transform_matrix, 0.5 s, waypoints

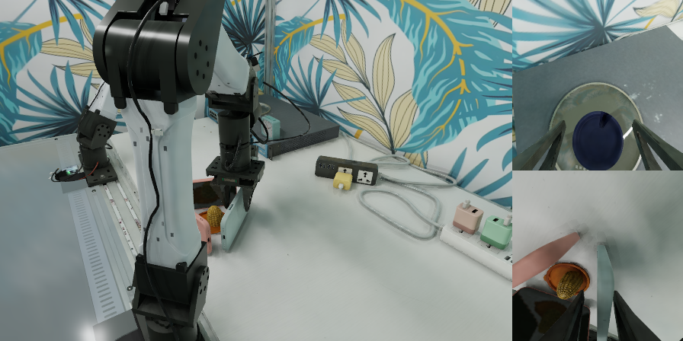R 208 -115 53, 1 -1 -100, 67 -74 1, 38. L 557 405 100, 65 -30 -70, -41 -91 1, 89. Camera -59 -598 432, 48 74 -48, 84 -54 0
right matrix: 0.743 0.669 0.012 0.208 0.669 -0.743 -0.006 -0.115 0.005 0.013 -1.000 0.053; gripper: 0.038
left matrix: 0.645 -0.409 0.645 0.557 -0.281 -0.913 -0.297 0.405 0.711 0.011 -0.704 0.100; gripper: 0.089

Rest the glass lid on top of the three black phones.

right matrix: 0.745 0.667 0.005 0.209 0.667 -0.745 -0.008 -0.114 -0.002 0.009 -1.000 0.053
left matrix: 0.641 -0.409 0.649 0.557 -0.285 -0.913 -0.293 0.405 0.713 0.003 -0.702 0.101; gripper: 0.014
